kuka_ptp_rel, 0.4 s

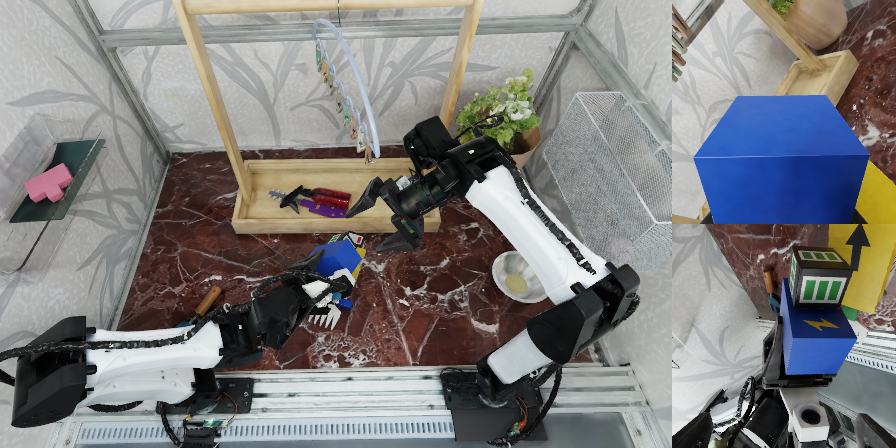R joints 28 89 96 -76 -46 60, 226 -45 299, -12 75 -65, -43 -62 -65, 84. L joints -68 61 23 23 -36 37, 210 34 195, 83 -52 -21, -50 -51 -70, 54. Camera -145 2 867, 56 1 -83, -2 -100 -3

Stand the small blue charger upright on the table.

R: PTP_REL {A1 0.02, A2 0.09, A3 -0.01, A4 -0.11, A5 -0.13, A6 -0.02}
R: GRIP(82.3)
L: PTP_REL {A1 0.03, A2 0.23, A3 0.08, A4 1.22, A5 0.07, A6 -0.03}
L: GRIP(13.4)
